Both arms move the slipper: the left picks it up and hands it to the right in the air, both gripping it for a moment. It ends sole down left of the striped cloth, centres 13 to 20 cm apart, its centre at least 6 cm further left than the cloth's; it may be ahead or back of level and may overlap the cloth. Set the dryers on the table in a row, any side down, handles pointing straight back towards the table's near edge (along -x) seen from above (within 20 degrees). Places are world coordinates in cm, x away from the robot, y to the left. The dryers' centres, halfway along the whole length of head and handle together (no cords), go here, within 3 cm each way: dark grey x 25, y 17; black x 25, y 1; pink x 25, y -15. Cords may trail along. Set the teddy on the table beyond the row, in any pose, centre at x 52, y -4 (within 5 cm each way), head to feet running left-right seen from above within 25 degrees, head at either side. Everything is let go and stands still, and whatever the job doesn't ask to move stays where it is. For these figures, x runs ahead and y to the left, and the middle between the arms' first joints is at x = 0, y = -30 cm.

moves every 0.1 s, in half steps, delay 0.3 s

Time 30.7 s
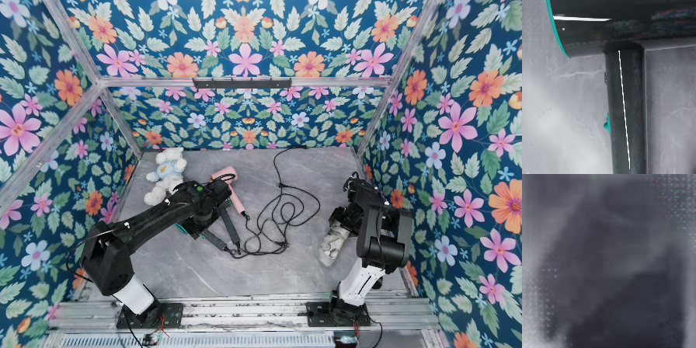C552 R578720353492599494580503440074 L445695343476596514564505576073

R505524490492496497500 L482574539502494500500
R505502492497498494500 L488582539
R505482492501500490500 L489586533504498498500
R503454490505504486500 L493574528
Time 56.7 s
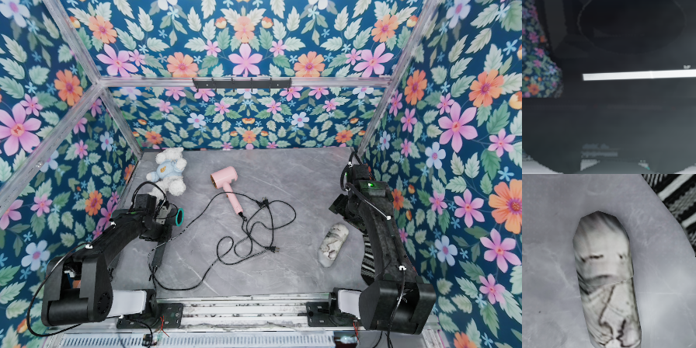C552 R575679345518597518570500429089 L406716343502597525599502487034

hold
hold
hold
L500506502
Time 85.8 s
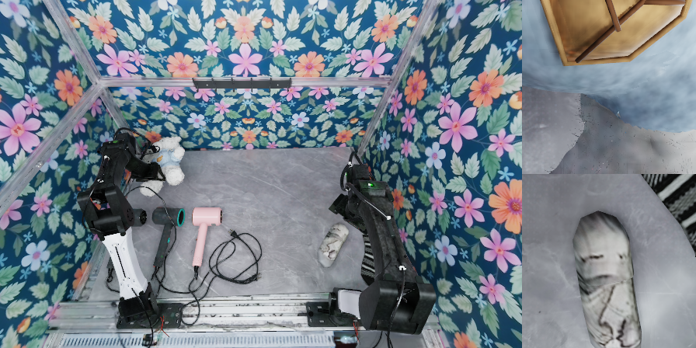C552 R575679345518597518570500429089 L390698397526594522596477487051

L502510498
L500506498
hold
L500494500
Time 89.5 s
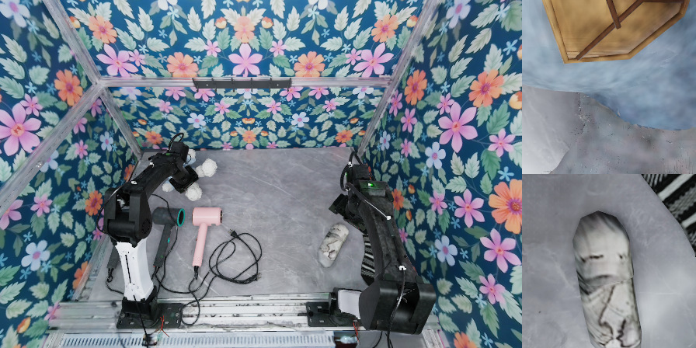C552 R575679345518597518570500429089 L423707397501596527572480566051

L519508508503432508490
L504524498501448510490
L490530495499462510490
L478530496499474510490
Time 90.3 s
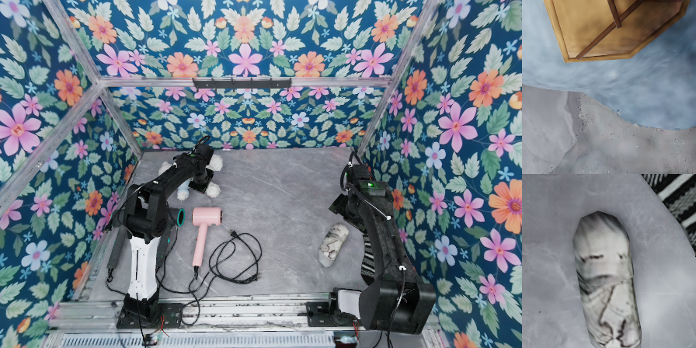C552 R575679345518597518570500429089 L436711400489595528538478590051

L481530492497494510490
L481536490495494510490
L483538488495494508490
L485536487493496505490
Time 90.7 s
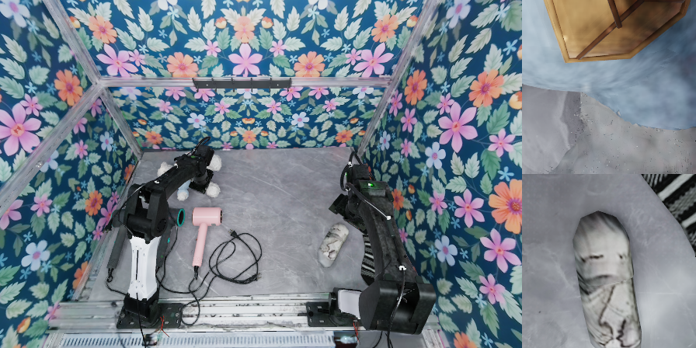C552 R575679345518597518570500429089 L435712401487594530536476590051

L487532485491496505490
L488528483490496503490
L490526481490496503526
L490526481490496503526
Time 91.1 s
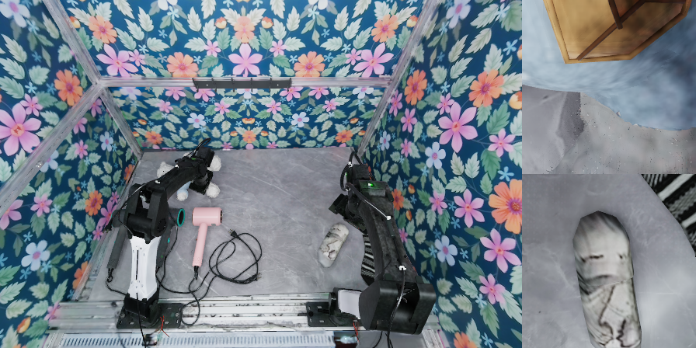C552 R575679345518597518570500429089 L434714402485593532536475590051

L490526481490496503523
L488524483489496505500
L486522483491496505500
L488520483491498505500
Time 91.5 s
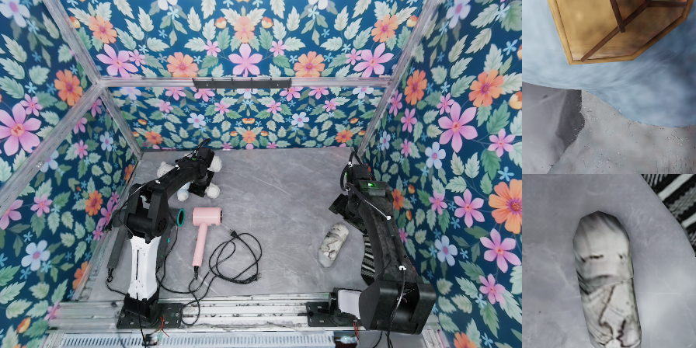C552 R575679345518597518570500429089 L434714401485594532536475590075

L489514485493498505500
L491510487493498505500
L489508489496498504500
L489508489496498504500
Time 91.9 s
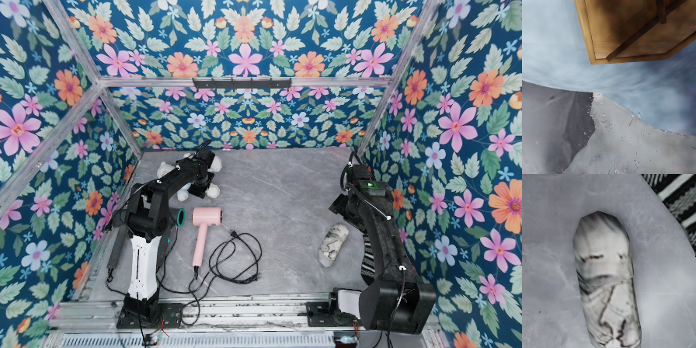C552 R575679345518597518570500429089 L434716401485594530535476591076

L489508489493498505500
L491506489496498504500
L491506491496498504500
L491506491496498504500
L491506491496498504500
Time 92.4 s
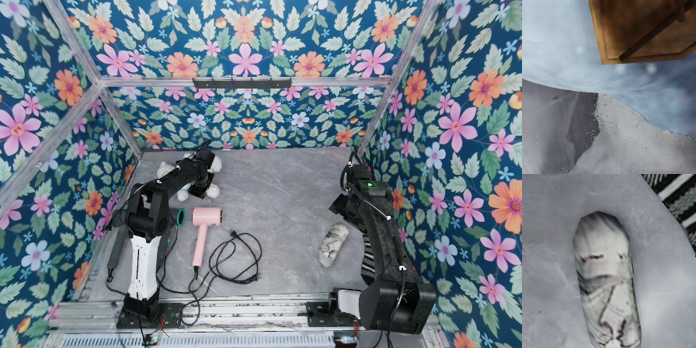C552 R575679345518597518570500429089 L434716400485594530535477591076

L491506491496498504500
L491506491496498504500
L491506491496498504500
L491506491496498504500
L493506491496498504500
L493506491
L495504491
L495504493
L495504493
L493504493
L493504493
L495504493
L495504493
L495504493
L493504493
L493504493
L499480486
L504454476
L509410465
L516366457
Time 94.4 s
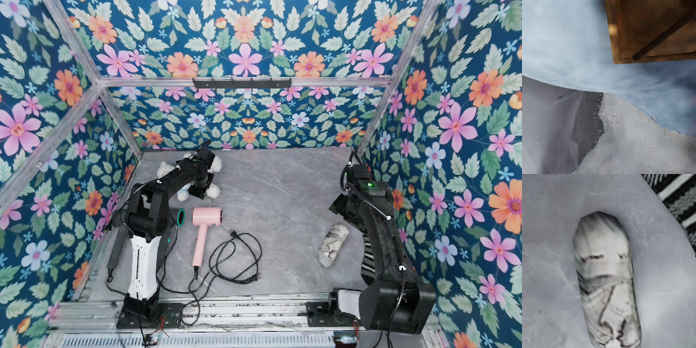C552 R575679345518597518570500429089 L434717400485594529535477591076

L510336453508508505500
L503362468512506503500
L490374459509512507500
L474398451505526512500
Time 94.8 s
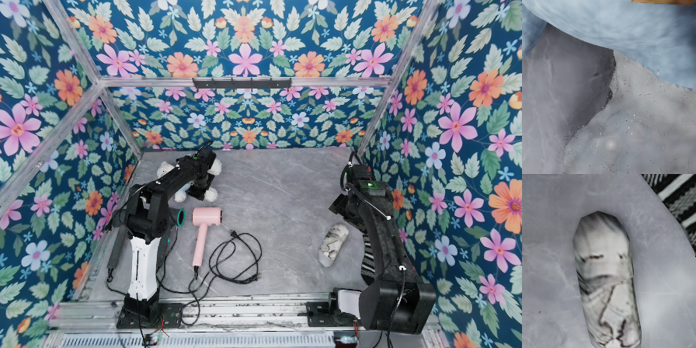C552 R575679345518597518570500429089 L435710395484596524535483592076

L463400442505540516500
L456394436506550521500
L450394435508554521500
L446402437506556523500
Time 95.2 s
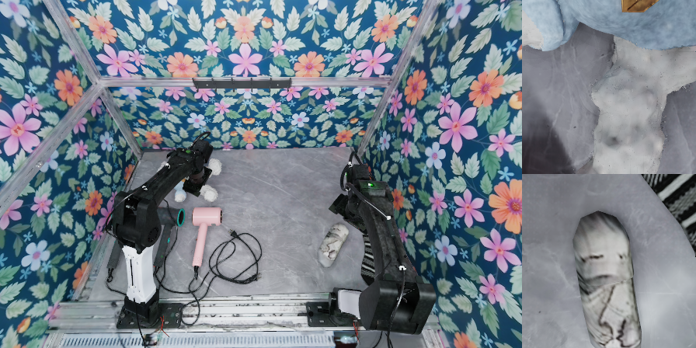C552 R575679345518597518570500429089 L435695389484595528542481589076

L442410436506556525500
L446414437504558524500
L448414435504560522500
L450414435504560522500
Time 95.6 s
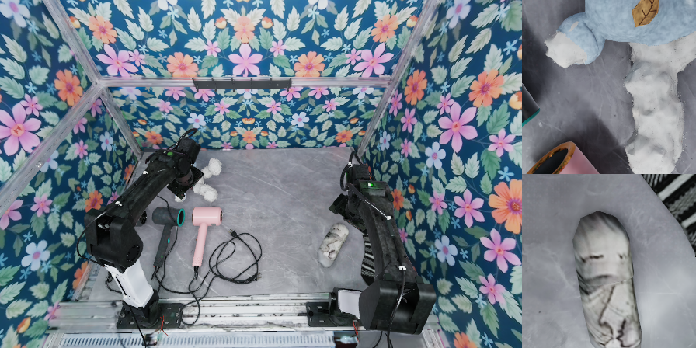C552 R575679345518597518570500429089 L429681378484593533563483576076

L452416431504562520500
L456418430504562520500
L458420430502564520500
L460424432502562520500
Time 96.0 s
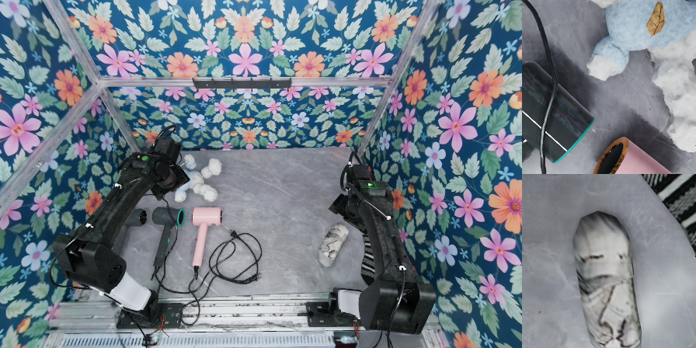C552 R575679345518597518570500429089 L420669369484591539581490557076

L464424434502562520500
L476432450505554514500
L486438461507544511500
L498458476507532507500
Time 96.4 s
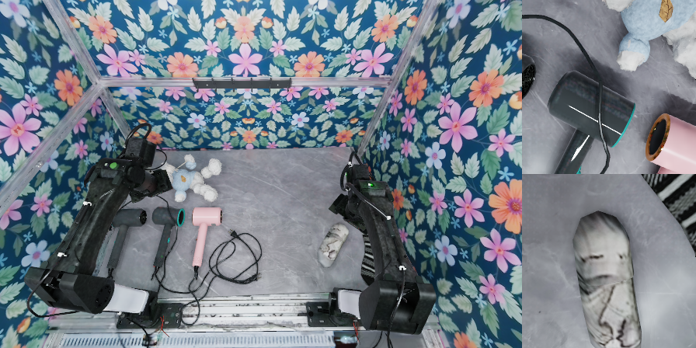C552 R575679345518597518570500429089 L411659358487590542594498534076

L503468486508522503500
L507472495510514501500
L504472498512508501500
L504470500512506499500
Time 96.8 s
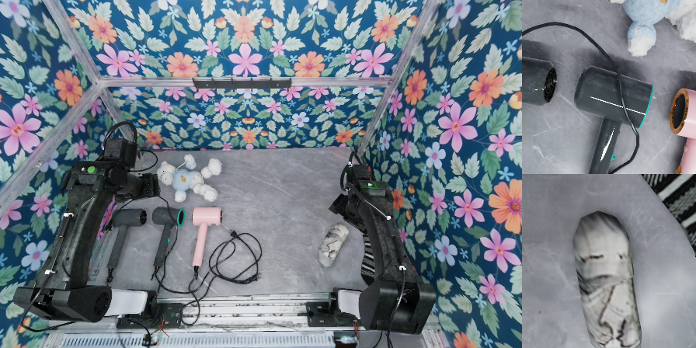C552 R575679345518597518570500429089 L408654353489590542598503517076

L504470500512506499500
L504470500512506499500
L504470500514506499500
L504470502514506499500
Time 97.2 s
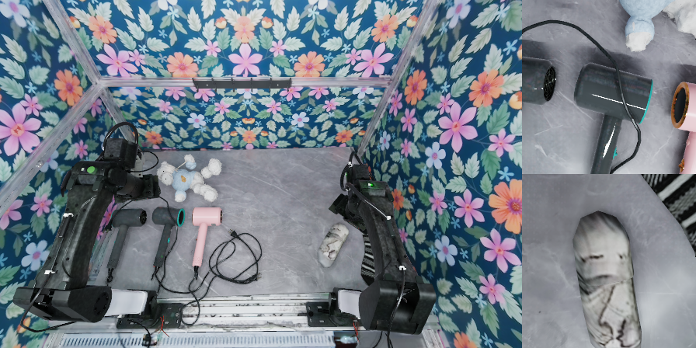C552 R575679345518597518570500429089 L408654352490590541599504515076

L504470502514504499500
L504470502514504499500
L504470502514504499500
L504470502514504499500
L502470502514504499500
L502470502514504499500
L502472502512504499500
L504474504512504499500
L504474504512504499500
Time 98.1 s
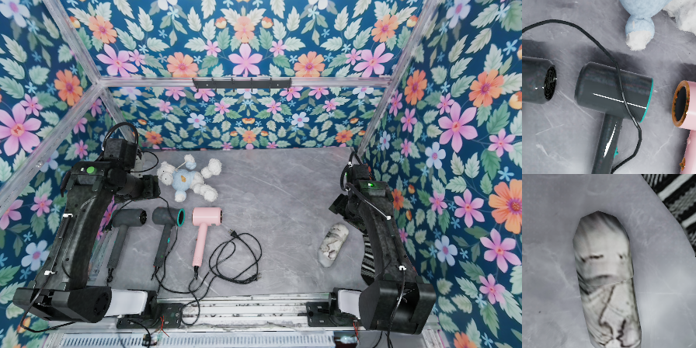C552 R575679345518597518570500429089 L408654352490590541599504514076

L504476504512504499500
L504476504510504499500
L504476504510504499500
L504476504512504499500
L504480502510504499500
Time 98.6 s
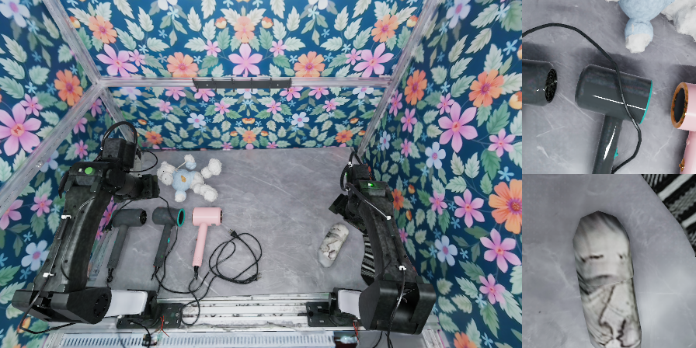C552 R575679345518597518570500429089 L408653352490590543599504514076

done
